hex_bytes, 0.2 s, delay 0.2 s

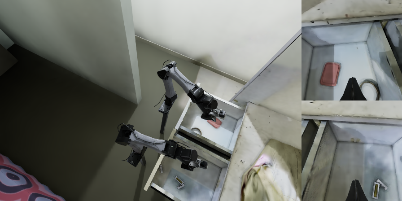R 266 996 83, 68 67 -30, -40 -1 -92, 0. L 421 991 364, 63 65 -43, -57 2 -82, 0. Camera 1256, 0 89 46, 100 0 0

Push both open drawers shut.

5F28B666D7CA6B6851FFF60072566383F6B8796FFF
